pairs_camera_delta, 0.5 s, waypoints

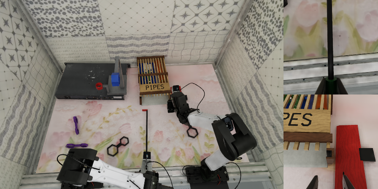R 185 40 1002, -5 -28 96, 100 -9 3, 37. L 22 367 796, 4 9 100, 100 3 -4, 17. Camera 928, -2 -57 -82

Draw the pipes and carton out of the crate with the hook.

R: position x=-1 y=-10 z=-5 rotation rx=+3.0 ry=-0.2 rz=+1.2 grip=-1 | L: position x=-8 y=-2 z=-3 rotation rx=+0.1 ry=-0.7 rz=+0.5 grip=-17
